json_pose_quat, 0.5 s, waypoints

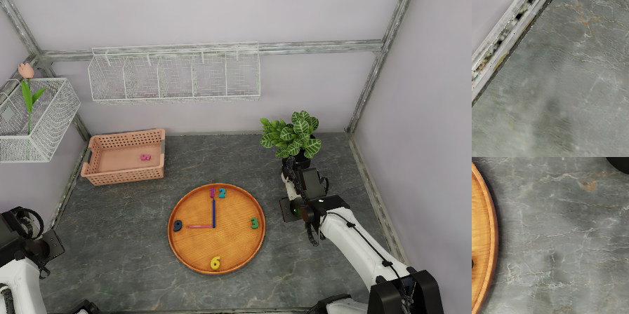R 308 -227 124, 53 15 -84, 24 -97 -2, 30. L 187 447 151, 46 31 -83, 56 -83 0, 44. Camera -121 -68 876, 64 0 -76, -2 -100 -2
{"right": {"position": [0.308, -0.227, 0.124], "rotation": [0.046, -0.951, -0.115, -0.282], "gripper": 0.030}, "left": {"position": [0.187, 0.447, 0.151], "rotation": [0.084, -0.915, -0.280, -0.276], "gripper": 0.044}}

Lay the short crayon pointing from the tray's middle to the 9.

{"right": {"position": [0.307, -0.277, 0.130], "rotation": [0.012, -0.956, -0.050, -0.290], "gripper": 0.031}, "left": {"rotation": [0.083, -0.916, -0.281, -0.276], "gripper": 0.043}}
